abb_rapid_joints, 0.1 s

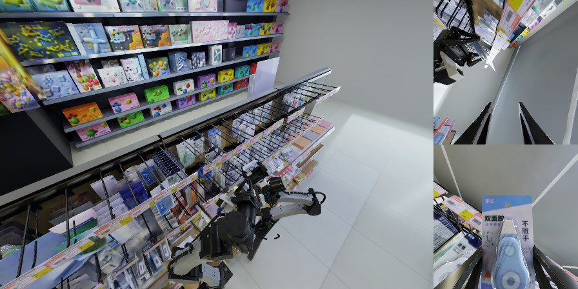R joints 44 36 38 55 7 -68, 142 -121 540, 47 28 84, -33 -82 46, 72. L joints -128 68 122 -36 -70 -105, 35 20 631, 54 -84 10, 39 36 85, 45. Camera -133 322 1082, 58 -51 -64, -66 -75 0
T_ROB_R: MoveAbsJ [43.8,35.8,38.0,55.1,7.0,-68.3], vmax, fine, tool0;
T_ROB_R: g_MoveTo 71.6;
T_ROB_L: MoveAbsJ [-128.3,67.9,121.7,-35.9,-70.4,-104.8], vmax, fine, tool0;
T_ROB_L: g_MoveTo 44.8;

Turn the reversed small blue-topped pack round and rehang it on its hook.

T_ROB_R: MoveAbsJ [51.6,34.3,33.1,58.9,25.5,-61.7], vmax, fine, tool0;
T_ROB_R: g_MoveTo 30.5;
T_ROB_L: MoveAbsJ [-128.7,67.7,121.0,-33.6,-68.4,-102.3], vmax, fine, tool0;
T_ROB_L: g_MoveTo 45.0;
